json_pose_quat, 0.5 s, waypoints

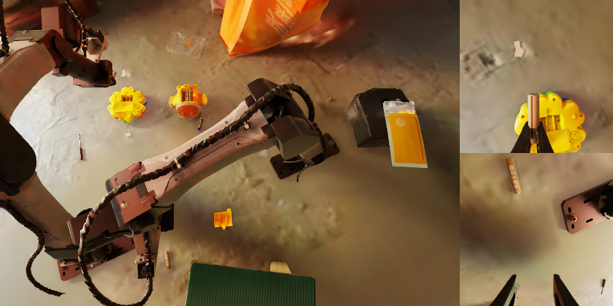R -4 130 110, 6 19 -98, 35 92 19, 37. L 421 118 88, 25 -25 -94, -49 -86 10, 8. Camera -122 -20 701, 30 -13 -94, -42 -91 -1
{"right": {"position": [-0.004, 0.130, 0.110], "rotation": [0.012, 0.179, 0.979, 0.097], "gripper": 0.037}, "left": {"position": [0.421, 0.118, 0.088], "rotation": [0.092, 0.953, -0.244, 0.152], "gripper": 0.008}}

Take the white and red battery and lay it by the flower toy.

{"right": {"position": [-0.076, 0.153, 0.049], "rotation": [0.003, 0.100, 0.995, -0.008], "gripper": 0.038}, "left": {"position": [0.483, 0.138, 0.021], "rotation": [0.037, 0.961, -0.207, 0.178], "gripper": 0.000}}
